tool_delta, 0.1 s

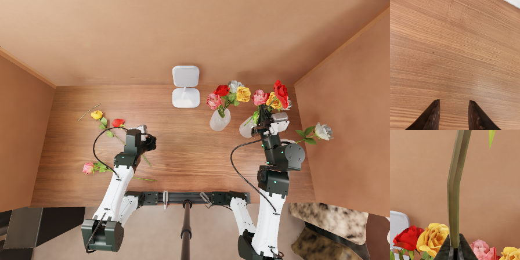R 260 526 211, -15 -1 99, 98 -13 15, 5. L -186 858 160, 27 82 50, 91 -39 16, 26. Camera 998, 4 97 24, 100 -4 0

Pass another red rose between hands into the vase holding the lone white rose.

R492558453484496498495 L486451496527485471499
